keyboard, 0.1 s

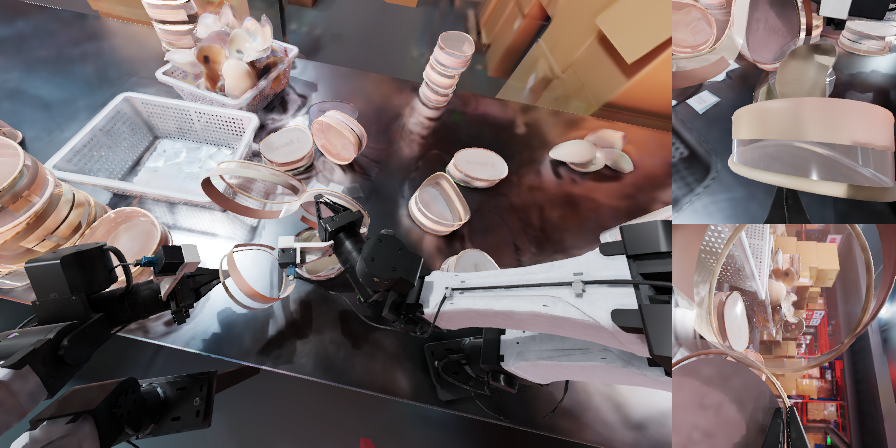R -5 341 239, -49 3 87, -2 -100 2, 4. L -178 425 119, 80 38 46, 51 -1 -86, 0. Camera 530, 6 87 49, 100 -7 0

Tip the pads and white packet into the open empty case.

R> w1 x4
